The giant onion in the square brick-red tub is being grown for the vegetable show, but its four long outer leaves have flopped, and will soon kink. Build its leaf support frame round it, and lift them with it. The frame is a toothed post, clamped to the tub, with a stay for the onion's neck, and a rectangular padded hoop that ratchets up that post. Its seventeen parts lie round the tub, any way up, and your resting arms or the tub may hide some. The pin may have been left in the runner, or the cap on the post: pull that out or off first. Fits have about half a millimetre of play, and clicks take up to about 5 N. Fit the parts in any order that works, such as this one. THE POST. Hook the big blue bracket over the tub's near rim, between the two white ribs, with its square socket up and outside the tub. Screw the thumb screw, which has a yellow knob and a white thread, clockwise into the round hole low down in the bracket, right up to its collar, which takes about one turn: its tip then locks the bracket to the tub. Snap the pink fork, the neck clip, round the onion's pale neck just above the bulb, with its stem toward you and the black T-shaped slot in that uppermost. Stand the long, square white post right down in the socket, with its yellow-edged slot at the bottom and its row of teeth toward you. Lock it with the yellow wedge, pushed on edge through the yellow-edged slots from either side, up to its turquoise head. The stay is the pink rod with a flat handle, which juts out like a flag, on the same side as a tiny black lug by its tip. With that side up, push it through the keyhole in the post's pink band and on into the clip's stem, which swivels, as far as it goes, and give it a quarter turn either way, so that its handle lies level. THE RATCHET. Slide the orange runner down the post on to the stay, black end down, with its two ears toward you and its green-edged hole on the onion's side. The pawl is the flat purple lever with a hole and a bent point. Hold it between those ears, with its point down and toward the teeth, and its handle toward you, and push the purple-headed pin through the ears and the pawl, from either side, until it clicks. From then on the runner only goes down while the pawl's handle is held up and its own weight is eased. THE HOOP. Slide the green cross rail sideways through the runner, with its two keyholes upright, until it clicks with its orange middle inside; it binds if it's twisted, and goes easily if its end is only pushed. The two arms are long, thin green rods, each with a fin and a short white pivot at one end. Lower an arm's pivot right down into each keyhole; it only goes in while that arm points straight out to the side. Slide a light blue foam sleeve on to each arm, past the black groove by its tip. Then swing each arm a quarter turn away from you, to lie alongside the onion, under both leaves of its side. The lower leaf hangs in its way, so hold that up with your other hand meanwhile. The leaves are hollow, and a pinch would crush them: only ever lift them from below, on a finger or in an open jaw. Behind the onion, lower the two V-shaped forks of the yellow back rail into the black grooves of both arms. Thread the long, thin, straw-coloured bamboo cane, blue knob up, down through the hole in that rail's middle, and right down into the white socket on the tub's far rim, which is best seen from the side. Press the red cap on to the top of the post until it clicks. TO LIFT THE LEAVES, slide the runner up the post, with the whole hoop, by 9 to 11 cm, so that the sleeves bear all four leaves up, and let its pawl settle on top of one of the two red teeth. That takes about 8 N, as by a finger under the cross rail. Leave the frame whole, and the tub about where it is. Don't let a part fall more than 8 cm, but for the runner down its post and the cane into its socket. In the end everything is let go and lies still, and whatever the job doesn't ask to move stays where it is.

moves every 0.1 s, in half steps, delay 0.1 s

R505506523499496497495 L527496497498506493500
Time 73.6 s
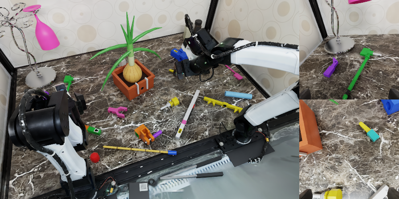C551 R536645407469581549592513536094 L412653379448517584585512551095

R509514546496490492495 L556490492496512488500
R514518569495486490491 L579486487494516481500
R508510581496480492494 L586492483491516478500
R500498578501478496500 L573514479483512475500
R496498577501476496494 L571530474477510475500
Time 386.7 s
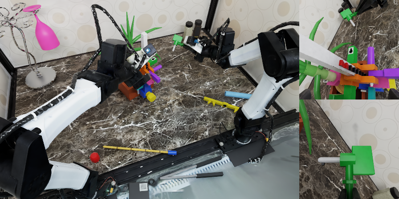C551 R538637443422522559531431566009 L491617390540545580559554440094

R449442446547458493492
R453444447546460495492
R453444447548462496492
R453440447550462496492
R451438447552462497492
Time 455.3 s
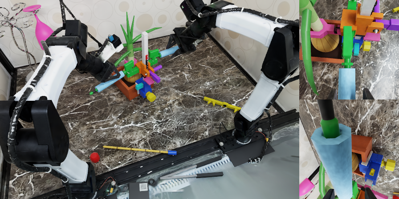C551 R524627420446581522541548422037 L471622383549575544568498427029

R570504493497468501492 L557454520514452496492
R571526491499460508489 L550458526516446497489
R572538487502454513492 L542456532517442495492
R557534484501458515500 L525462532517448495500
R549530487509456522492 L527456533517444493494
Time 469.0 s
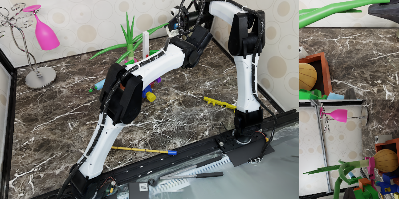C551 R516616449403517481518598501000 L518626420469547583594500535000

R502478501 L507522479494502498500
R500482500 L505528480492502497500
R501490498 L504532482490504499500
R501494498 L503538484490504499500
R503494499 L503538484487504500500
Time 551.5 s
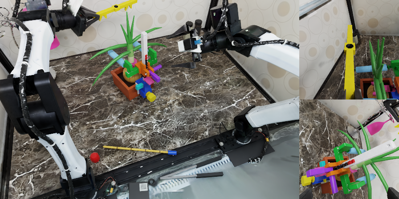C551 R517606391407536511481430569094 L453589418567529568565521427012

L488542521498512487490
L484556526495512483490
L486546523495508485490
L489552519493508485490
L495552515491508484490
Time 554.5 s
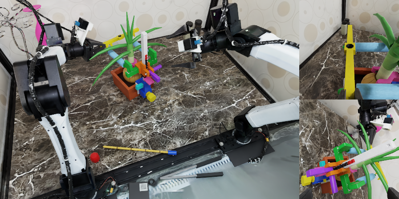C551 R517606391407536512481430569094 L452624426578524557560493420012

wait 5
L496502501
L490502499497498501490
L490506499
L494508498
L499508497
L503508499
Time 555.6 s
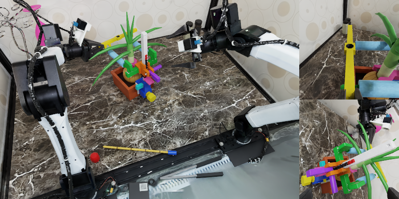C551 R517606391407536512481430569094 L450624426578524558561493421012

L503506499
L503506499
L503504499
L503504499
L503504499
L501504498
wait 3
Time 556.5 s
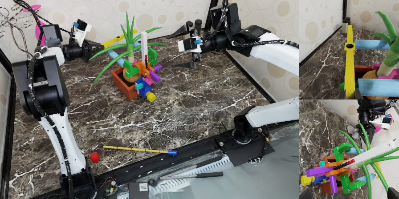C551 R517606391407536512481430569094 L451625426578525558561492421012

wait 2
L504504501
L508510503501500503490
L508510503
L503512503
L501514504
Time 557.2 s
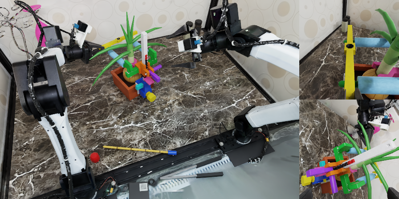C551 R517606391407536512481430569094 L451627425578526558561491421012

L502510505
L502510507
L502510507506500502490
L502510505506500502490
L502510505
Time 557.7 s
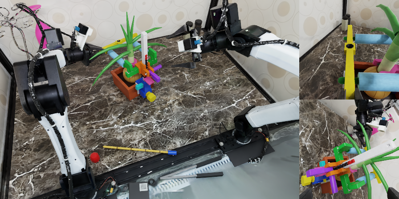C551 R517606391407536512481430569094 L451630425578526558561491422012

L502508505
L502504505
L502502505
L503502503
L503502503
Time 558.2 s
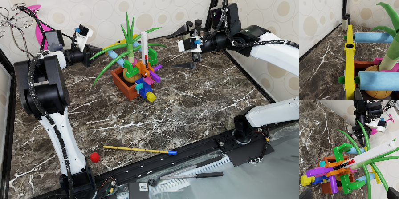C551 R517606391407536512481430569094 L451630425578526558561492421012

L501502503
hold
hold
hold
hold
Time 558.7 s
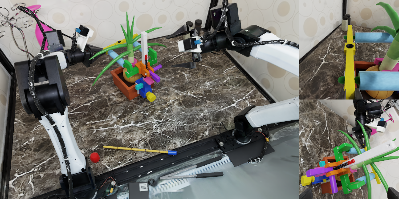C551 R517606391407536512481430569094 L451630426578525558561493421012

R498494506493504502500 L497500501500500500514
R497490514486510504500 L494500500500500500514
R495484526477518507500 L476498485500500500512
R495480532471524511500 L457492470
R495478539464528513500 L448490450
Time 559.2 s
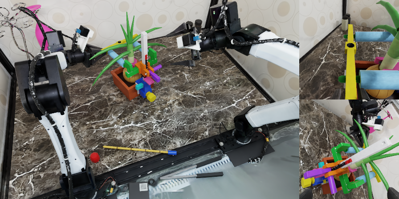C551 R517604394408535515489437577094 L448632425577526558562494422024

R494474540461530514500 L443486432
R494472540461530514500 L456480413
R495474539464528513500 L469468400503506497500
R495480532471524511500 L485458410507508498500
R496482530471522511500 L498460408508510503500
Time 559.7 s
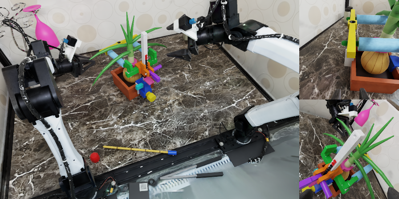C551 R516600401408533523505453588094 L438635413575528559564491423024

R496482530471522511500 L509470401504512506500
R496480528473522510500 L513478401502514505500
R498480529473522510500 L525480399500516511500
R498482529473520510500 L537484399499518515500
R496484528473520510500 L550488394496520518500
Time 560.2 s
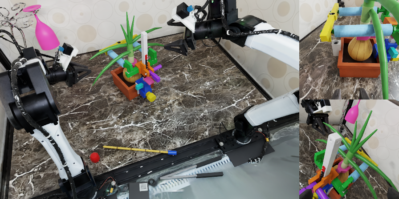C551 R515597406410532529519470593094 L441635397577535553558497418024

R498490523478516507500 L540488415497516516500
R499490521478516507500 L543494418495516520500
R498488523478518507500 L550502418495516521500
R497486527476520509500 L561506411491518525500
R499490521481516506500 L548496430495514520500
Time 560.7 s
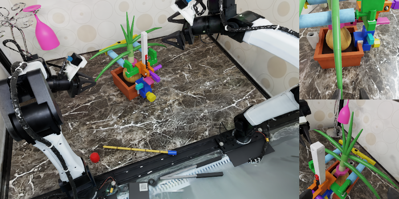C551 R514594410412532534530483594094 L449638383576547544549502413024

R499494516481514506500 L551500439495514520500
R499496515482512504500 L556508441493514521500
R497494516480514504500 L571516436491516525500
R498498512484510503500 L551504452495510520500
R499500508484510503500 L545504456495508521506
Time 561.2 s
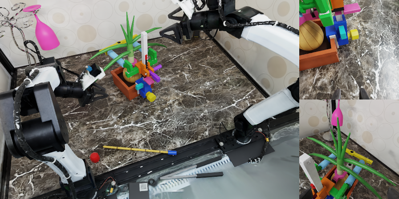C551 R513592413413532538537492593094 L461642373574558534537506407024

R499502508485508501500 L549508456495506521506
R499500510485510501500 L561516445491508525500
R499500508489508502500 L547508457493506519500
R501504503491506501500 L541508461495504520505
R500506500494502500500 L544512460495504521505
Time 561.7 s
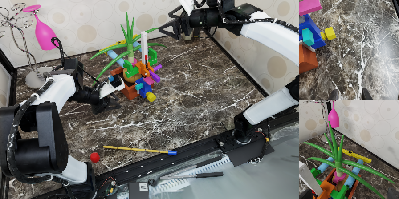C551 R513592415414533540541498591094 L472645366568569526528508404032

R500506500 L558518448493508525500
R498506499 L544508460495504520500
R499506497 L538508464495500521506
R499504497 L541514461494500523506
L555518451493504525500
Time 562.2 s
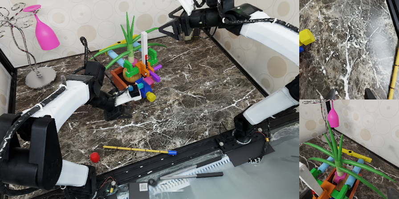C551 R513592415414534539542500591094 L484650357558580516517508402040

L538510463495502520500
L535510468497498520500
L539512467497500522500
L553516457495504526500
L536512468495500520500
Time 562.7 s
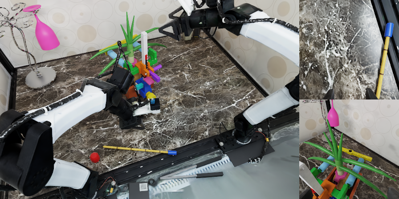C551 R513592415415534539542500591094 L496655347546588508504506400040

L536510475497498520500
L545504475499500521500
L561506466498504525500
L545502475498500518500
L533500480498496518500
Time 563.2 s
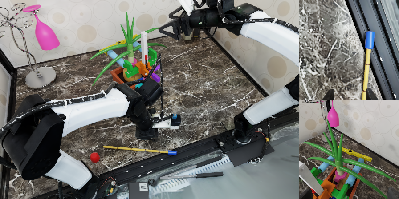C551 R513592415415534539542500591094 L508661338532595501494504400040

L526500481499496516500
L530498481497500516500
L527498478497500516500
L515494488498496512500
L510492489499496510500
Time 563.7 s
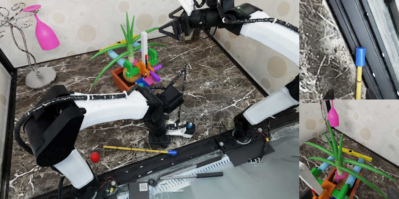C551 R513592415415534539542500591094 L515663335525597500491503400040

L506492489497496509500
L508492488497498509500
L508490488497498508500
L506490489497498508500
L506490489497498508500
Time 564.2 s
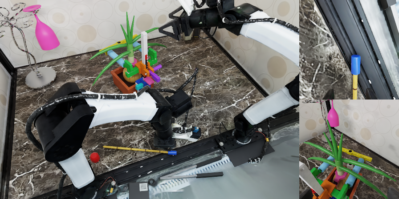C551 R513592415415534539542500591094 L517665333521598499489502401040

L505490491497498508500
L500490494498498506500
L495488496498496506500
L492486497499496504500
L494486498497496503500
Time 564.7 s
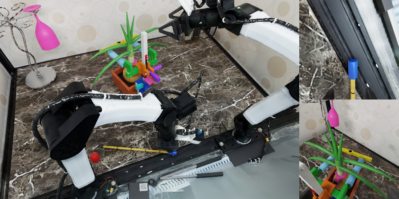C551 R513592415415534539542500591094 L519665332518598499488501401040

L494486498
L496488499
L495492496
L495496496
L498496499
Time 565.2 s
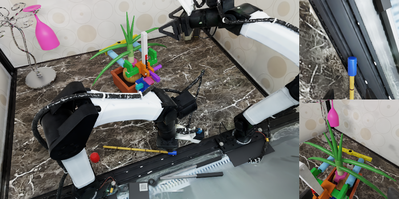C551 R513592415415534539542500591094 L518664332517599498490500401040

L500496500
L502496501
L504496501
L504496501
L504496501
L504496501
L504496501
L504496499
L503498499
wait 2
L504520499
L508538496
L506550496
L503558492
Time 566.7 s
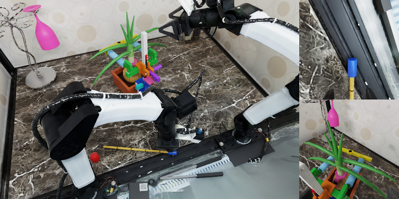C551 R513592415415534539542500591094 L519665332519598499490501401040

L503560492
L500558494
L498552493498498506500
L498542493
L496540492498498506500
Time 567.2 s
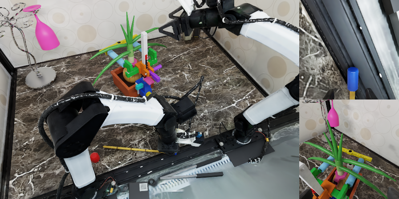C551 R513592415415534539542500591094 L520671332520598499490501401040

L494542494497500508500
L490546492497500508500
L490548492497500508500
L488542492497500508500
L490536492497500508500
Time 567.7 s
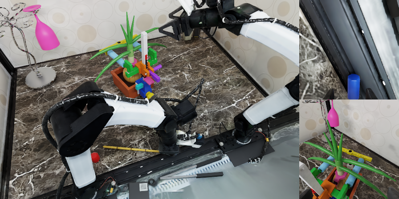C551 R513592415415534539542500591094 L521674332521598499490501400040

L490530492497500508500
L488530492497500509483
L486530491497500509483
L486530491497500509490
L486524491497500508500
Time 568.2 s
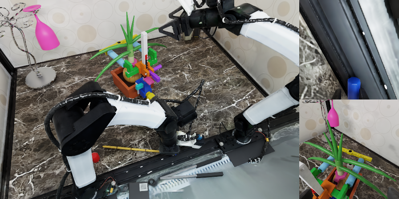C551 R513592415415534539542500591094 L521675332520598499490501401023

L487520495497500508500
L494508500
L499500502502500501477
L499500502502500501477
L499502504502500501487
